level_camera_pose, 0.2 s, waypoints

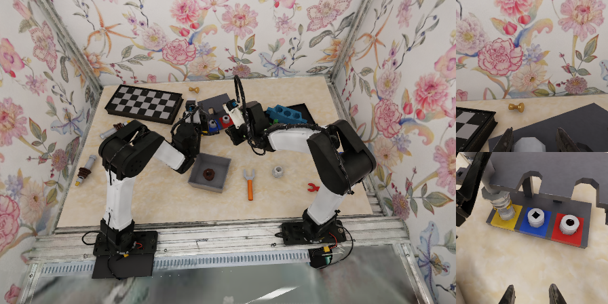R -8 727 555, -53 62 58, 79 9 61, 29. L -137 679 629, 3 -7 100, 100 2 -3, 38. Camera 834, -2 85 53, 100 3 0
R498682389447562558579509561029 L466670407503493600600502497038

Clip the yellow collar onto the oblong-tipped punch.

R508682370464568564593525527030 L465671400506496600600503494038
